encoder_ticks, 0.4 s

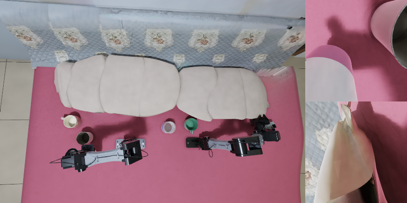R joints -82 104 57 9 -61 57, 206 -640 124, 92 -24 -30, -28 11 -95, 40. L joints 99 78 67 -75 5 7, -24 485 146, 7 9 -99, 100 3 7, 6. Camera 117 200 1220, 15 -9 -98, -1 -100 9
1120,3231,2692,2148,1350,2694,40,3176,2932,2811,1197,2102,2129,6

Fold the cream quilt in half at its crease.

1119,3233,2691,2149,1354,2696,0,3183,2951,2679,1305,2083,2138,0
